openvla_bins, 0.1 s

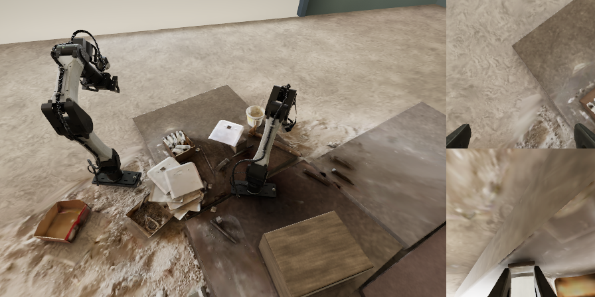R 255 -136 1278, -38 47 80, -47 65 -60, 22. L -521 -264 995, 3 25 97, 100 6 -4, 94. Camera 887, 0 -66 -75

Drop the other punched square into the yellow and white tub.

129 121 119 130 127 118 0 128 128 128 128 128 128 255
